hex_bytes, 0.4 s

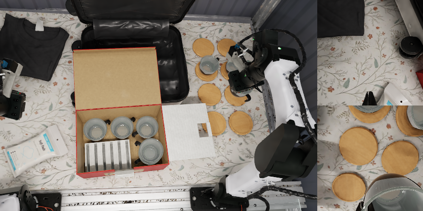R 347 738 366, -6 99 14, 95 1 31, 6. L -311 704 278, 13 83 55, 98 -1 -22, 0. Camera 886, 11 93 36, 99 -12 0

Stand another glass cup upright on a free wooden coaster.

78C9A59AD7FF8007A7FFF800800800800800800FFF
